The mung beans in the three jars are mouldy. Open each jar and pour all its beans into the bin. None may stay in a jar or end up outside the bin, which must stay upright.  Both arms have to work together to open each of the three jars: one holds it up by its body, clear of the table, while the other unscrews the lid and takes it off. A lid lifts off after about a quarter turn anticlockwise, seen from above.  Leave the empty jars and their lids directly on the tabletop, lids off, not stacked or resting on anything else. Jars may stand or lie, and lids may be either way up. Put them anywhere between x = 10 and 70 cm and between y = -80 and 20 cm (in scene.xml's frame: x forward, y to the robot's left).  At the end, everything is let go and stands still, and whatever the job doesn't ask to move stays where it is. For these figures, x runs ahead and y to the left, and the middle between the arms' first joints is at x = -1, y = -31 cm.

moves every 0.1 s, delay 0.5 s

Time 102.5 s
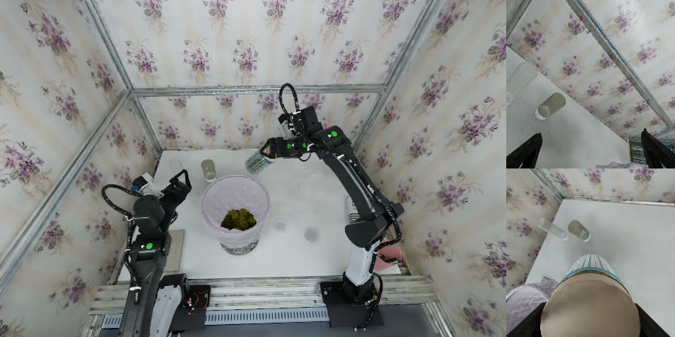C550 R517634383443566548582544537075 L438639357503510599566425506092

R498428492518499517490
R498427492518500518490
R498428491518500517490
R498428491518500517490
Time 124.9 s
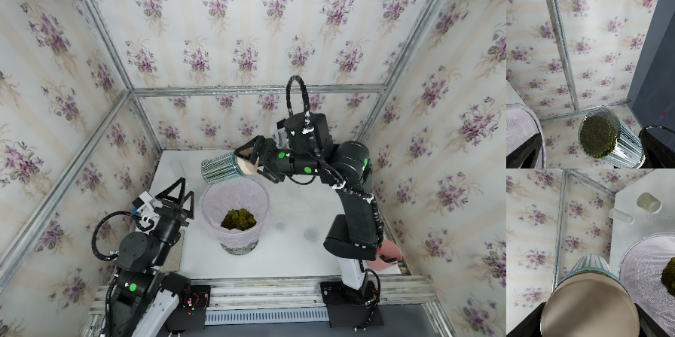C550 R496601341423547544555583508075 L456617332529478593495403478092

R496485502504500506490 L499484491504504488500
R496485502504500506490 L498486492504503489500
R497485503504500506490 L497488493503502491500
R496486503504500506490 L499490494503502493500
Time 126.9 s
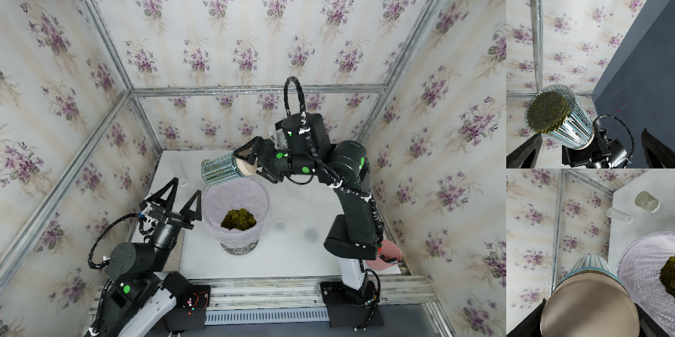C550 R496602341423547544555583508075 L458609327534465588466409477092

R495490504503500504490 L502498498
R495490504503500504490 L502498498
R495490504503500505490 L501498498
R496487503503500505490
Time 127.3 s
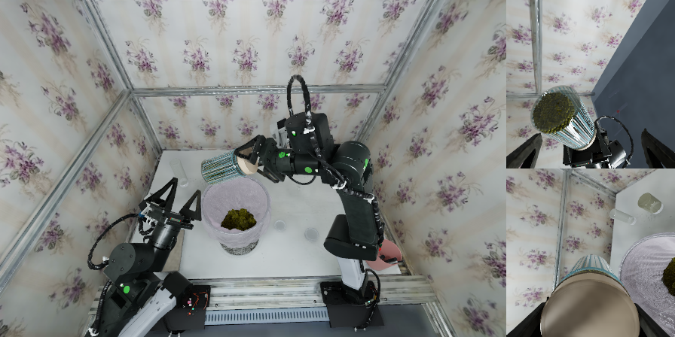C550 R496601341423547544555583508075 L458608327533465588466409476092

R496487503503500506490
R495489503503500505490
R496487503503500505490
R495490504503500504490
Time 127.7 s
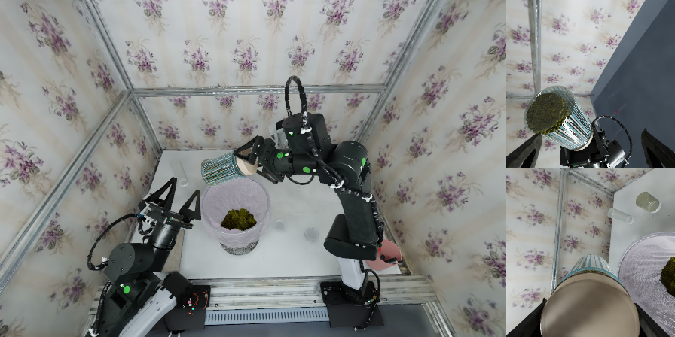C550 R496602341423547543556583508075 L458608327533464588465409476092

R495491504502500504490
R497486502504500506490
R496484502504500506490
R493483503504500507490
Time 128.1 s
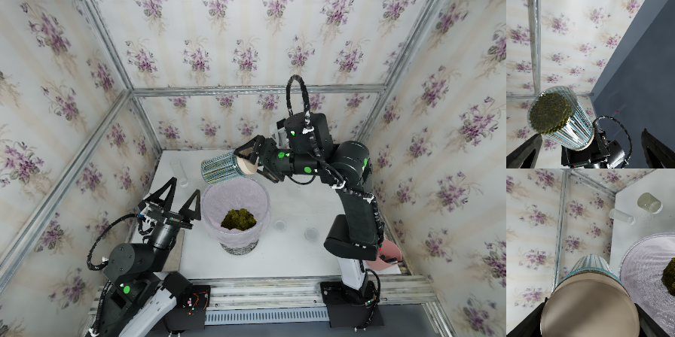C550 R496601341423546544555583509075 L458608327533464587465409476092

R487485504504499507490
R484478503506499509490
R480473503507499512490
R478473502508499513490
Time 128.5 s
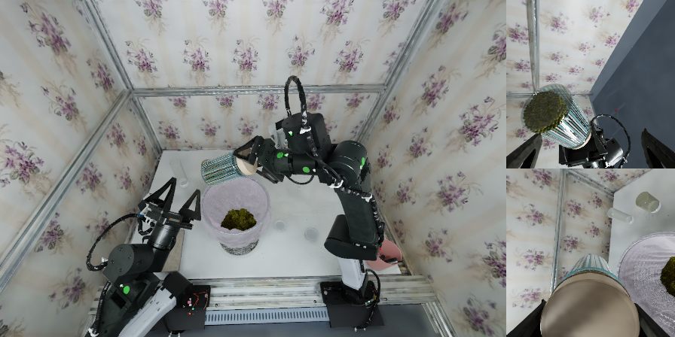C550 R496601341423547544555583508075 L458608326533463587465410475092

R481469501509500515490
R481473502509500515490
R480486504507501512490
R481493505506501511490
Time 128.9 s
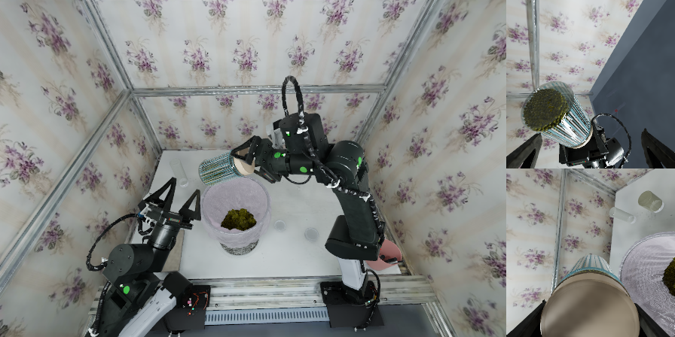C550 R492602341422546542555583509075 L458608326533463587465410475092

R485492505506501512490
R489488505507501513490
R493486505507502513490
R493486505507502513490
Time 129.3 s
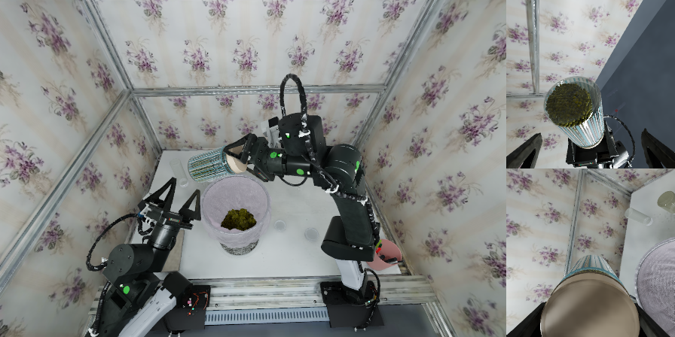C550 R488597339418538543548587514075 L458608326533463587465410475092

R494487504507501512490
R495491503506501511490
R497493500505500509490
R500495498504500508490
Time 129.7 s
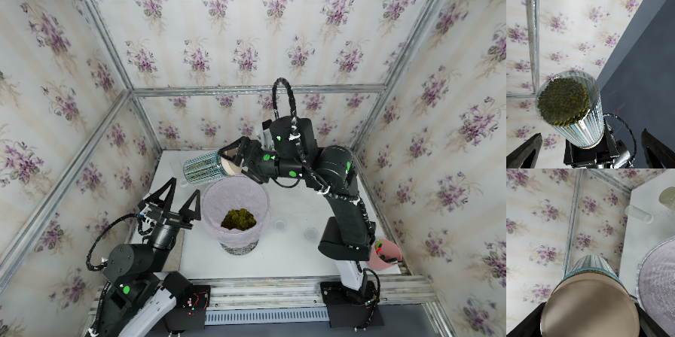C550 R486598339418539543548587514075 L458608326533463587465410475092

R501497497504500507490
R502499497503500506490
R502500497503500506490
R502501497503500506490
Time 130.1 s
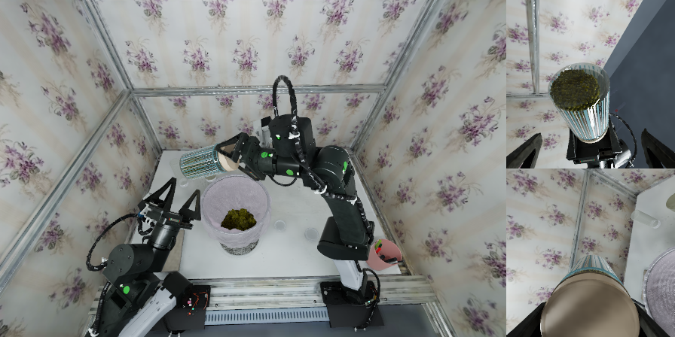C550 R484596341417534545544588516075 L458608326533463587465410475092

R502501497503500506490
R502501497503500506490
R502501497503500506490
R502501497503500506490
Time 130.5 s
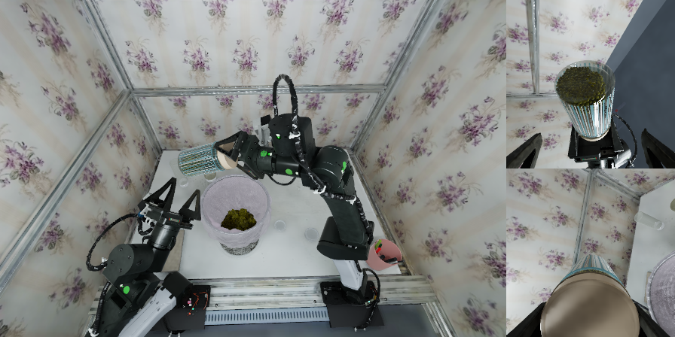C550 R483595341417532545543589516075 L458608326533463587465410475092

R502501497503500506490
R501497500499500498490 L504499507
R502498500500500499490 L507497513500500499500
L507497513
L506499511
R498504501 L504499505
R496511502498500497490 L502499503
R496514502497500496490 L502500503
R496513502497500496490 L502501503
R497512502498500496490 L503501503
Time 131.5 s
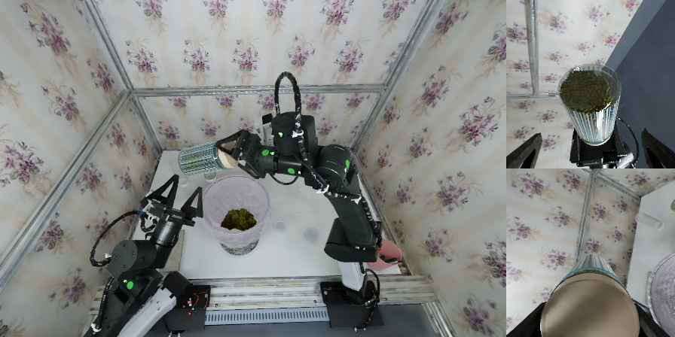C550 R484592341416530545541589518075 L459607329533463587465410475092

R497512502498500496490 L503501503
R497512502498500496490 L502501504
R497512502498500496490 L502501504
R497512502498500496490 L502501504
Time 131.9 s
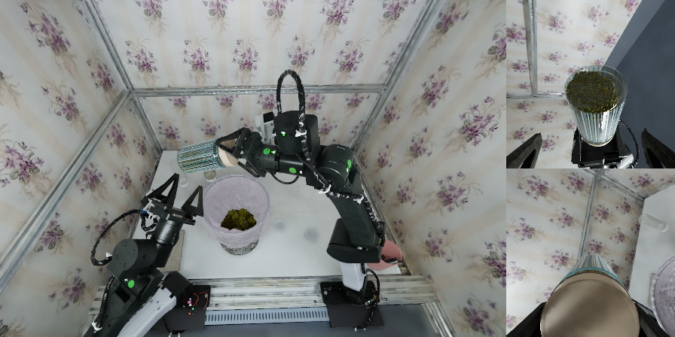C550 R484592341416530545541589518075 L459607329533462587465410474092

R498510502498500497490 L503501503
R499507501 L503502503
R500502500 L503501503
L502502504
L507496517498500498500
L513491527498501498500
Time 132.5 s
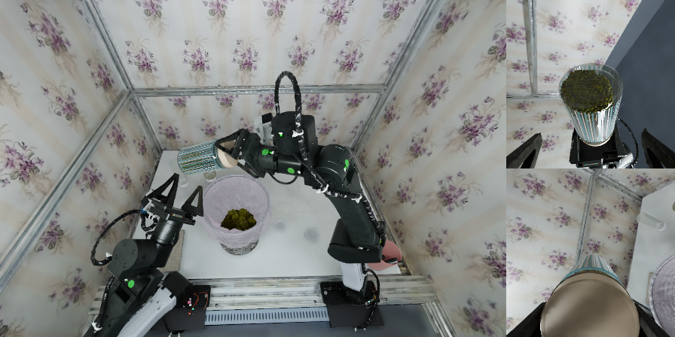C550 R484594341417532545543589516075 L459606329533462587465410474092

L516488534497501497500
L511487524499502497500
L508483514502502495500
L505480510503502495500
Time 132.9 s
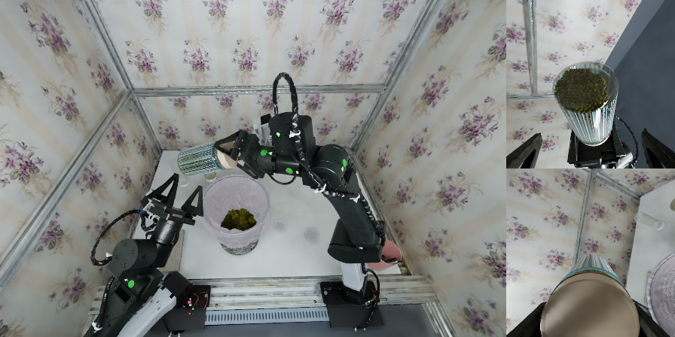C550 R483595341417533545544589516075 L460606330532463587464410475092

L506481512503502496500
L506485513501502497500
L505488510501502497500
L505488508501502497500
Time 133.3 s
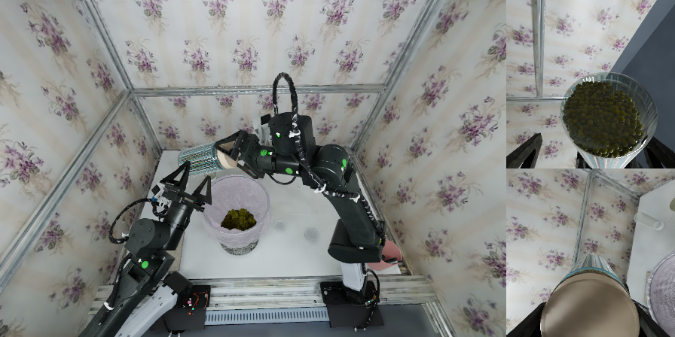C550 R484595342417533545544588516075 L464606339532467589465409479092

L504488507502501497500
L504489508502501497500
L504489508501501497500
L502489506501501497500
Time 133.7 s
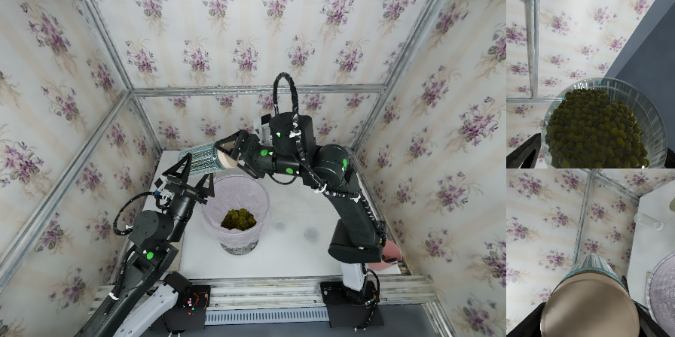C550 R484595341417533545544588516075 L466603343532466589463410478092

L501490503501501497500
L500492501
L500493501
L500493501
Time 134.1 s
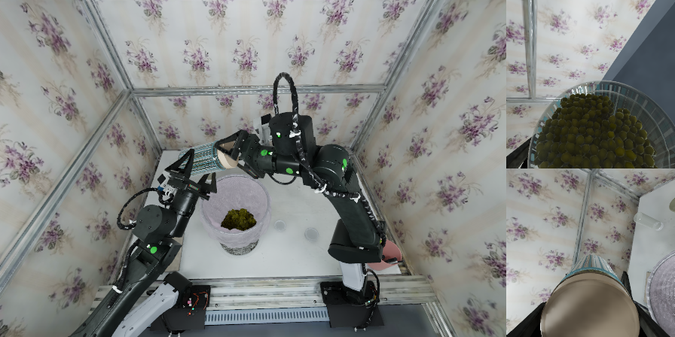C550 R484595341417533545544588516075 L467602345531466588462410478092

L500493501
L500493501
L500494501
L500494501
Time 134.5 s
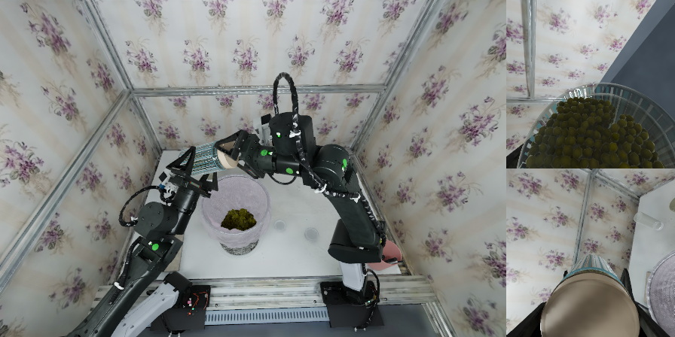C550 R484595341417533545544588516075 L467601346531465588461410478092

L500495501
L500496501
L500496501
L500497501
L500497502
L500497501
L500498501
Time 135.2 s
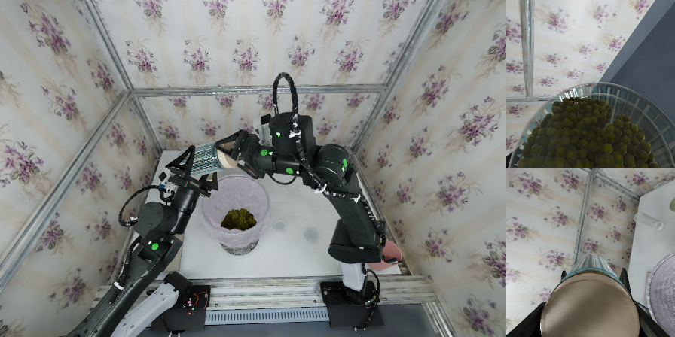C550 R484595341417533545544588516075 L467600346531464588460411478092

L500497501
L500498501
L499498501
L499498500
L500498500
L500498500
L500498500
L500498500
L500498500501501500466
L500498500501501500466
L500498500501501500483
L501499500500500500484
L500499500500500500484
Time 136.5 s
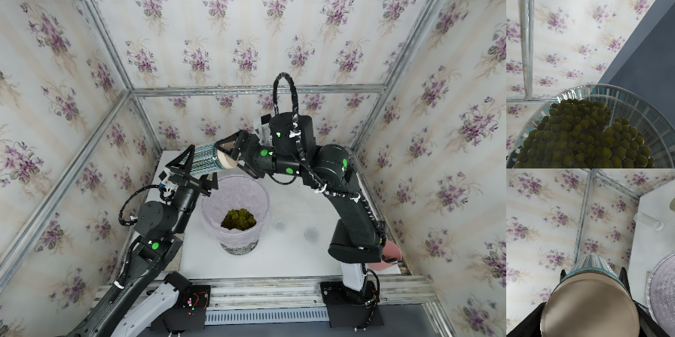C550 R484595341417533545544588516075 L467600346531464588460411478092

L500499500500500500484
R500502500504498497490 L500501500505498499490
R501503499505498499490 L501501499505498499490
R502506498509496499490 L501503499509496499490
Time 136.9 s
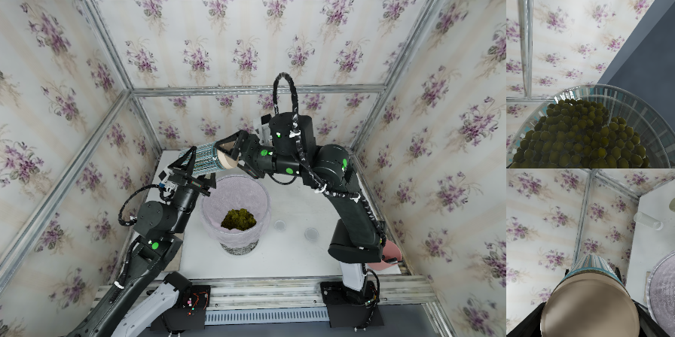C550 R484595341417533545544588516075 L467600346531464588460411478076

R503509497512494499490 L501506498512494499490
R504507495516493500490 L502506497516493499490
R499501497518492500490 L497498496518491498490
R495499497517491499490 L494496495517490498490
R495498497512492499490 L494496495512492499490
R496499497507494499490 L494497496508494499490
